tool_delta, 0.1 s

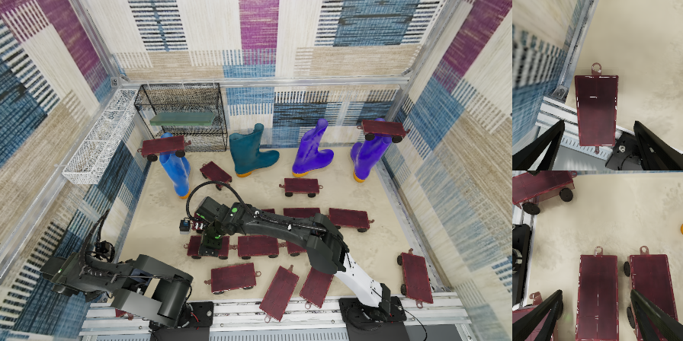R -199 783 321, -58 81 0, -1 0 100, 92. L -449 783 191, -9 97 22, 90 -1 43, 92. Camera 879, -1 78 63, 100 2 0

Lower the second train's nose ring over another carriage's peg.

R497500504500500500501 L499500504500500499501
